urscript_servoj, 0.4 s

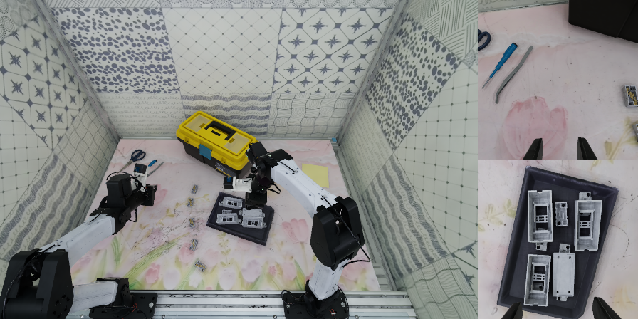R joints 26 102 88 -67 -17 -58, 306 -95 149, 1 33 -94, 100 -6 -1, 55. L joints -1 73 34 4 6 6, 373 278 125, 80 -14 -58, -17 -99 0, 28. Camera -109 -63 886, 63 0 -77, 0 -100 0
servoj([0.4614, 1.7748, 1.5302, -1.1627, -0.2889, -1.0199]) # right
rq_move(94) # right
servoj([-0.0204, 1.2804, 0.5999, 0.0747, 0.1045, 0.0990]) # left
rq_move(172) # left

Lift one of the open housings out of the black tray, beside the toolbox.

servoj([0.5067, 1.9536, 1.6072, -1.0658, -0.2449, -0.9644]) # right
rq_move(98) # right
servoj([-0.0204, 1.2804, 0.6010, 0.0746, 0.1045, 0.0990]) # left
rq_move(171) # left
